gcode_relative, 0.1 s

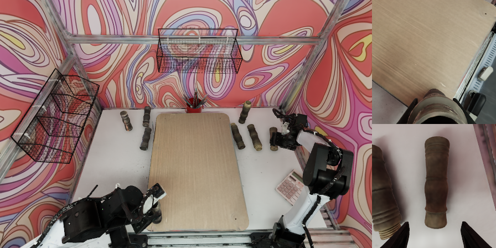R 430 -425 65, 44 -3 -90, -24 -97 -9, 67. L 79 160 201, 31 -55 -77, -83 -55 6, 41. Camera -112 61 894, 63 -2 -78, -2 -100 1

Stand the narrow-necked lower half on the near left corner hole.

T1 G91 G1 X0.0 Y0.0 Z0.0 A0.0 B0.0 C0.0 S66.0
T2 G91 G1 X0.1 Y0.0 Z0.0 A0.0 B-0.2 C-4.4 S38.1
